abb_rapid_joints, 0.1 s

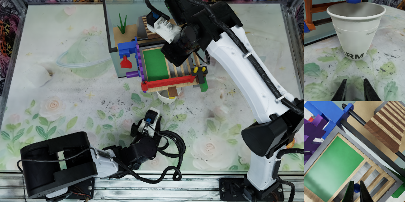R joints 33 116 125 -78 -6 -16, 372 -39 229, 25 30 -92, 77 -64 0, 11. L joints -69 105 24 53 -41 -19, 232 5 38, 85 -38 -37, -41 -91 0, 28. Camera -1 3 844, 34 2 -94, 1 -100 -2
T_ROB_R: MoveAbsJ [32.9,116.1,125.4,-78.0,-6.3,-16.5], vmax, fine, tool0;
T_ROB_R: g_MoveTo 10.6;
T_ROB_L: MoveAbsJ [-69.5,105.2,24.1,52.6,-41.3,-19.4], vmax, fine, tool0;
T_ROB_L: g_MoveTo 28.0;

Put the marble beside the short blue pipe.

T_ROB_R: MoveAbsJ [32.5,115.2,123.7,-75.1,-7.0,-16.7], vmax, fine, tool0;
T_ROB_R: g_MoveTo 7.2;
T_ROB_L: g_MoveTo 27.5;
